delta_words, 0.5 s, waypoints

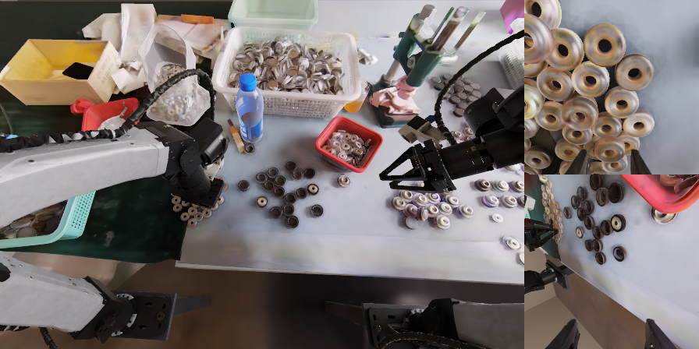R 253 400 198, -71 71 2, 71 71 -3, 52. L -151 524 205, 0 100 1, 95 0 -30, 32. Camera 550, -2 88 47, 100 2 0

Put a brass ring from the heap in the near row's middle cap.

R right 0 tipaway 0 close 1 L left 1 down 6 near 1 tipnear 1 close 1
